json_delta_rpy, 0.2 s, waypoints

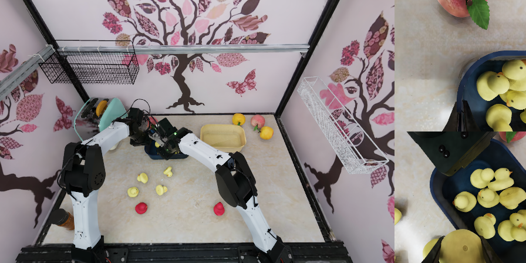R 412 92 99, 36 37 -86, 81 -59 8, 43. L 501 205 51, 34 -10 -93, 2 -99 12, 6. Camera -64 -53 796, 65 -1 -76, -2 -100 0

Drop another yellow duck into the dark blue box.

{"right": {"position": {"x": 21.0, "y": 4.4, "z": 4.8}, "rotation": {"roll": 2.0, "pitch": -3.0, "yaw": -2.4}, "grip": 0.00}, "left": {"rotation": {"roll": 0.1, "pitch": 0.1, "yaw": 0.0}, "grip": 0.00}}
